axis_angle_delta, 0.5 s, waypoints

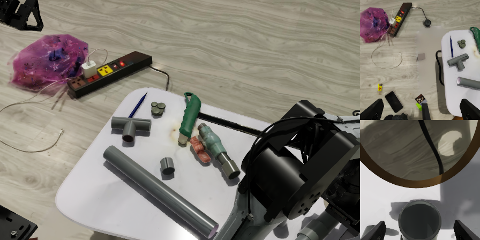R 304 -391 25, -20 8 -98, -34 -94 0, 82. L 276 273 307, 50 -1 -87, 0 -100 2, 95. Camera -207 -337 817, 59 31 -75, 47 -88 0

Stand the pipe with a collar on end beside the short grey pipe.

right position: -0.3 0.2 -0.4; rotation: 0.33 0.74 -0.59 0.7; gripper: 7.9
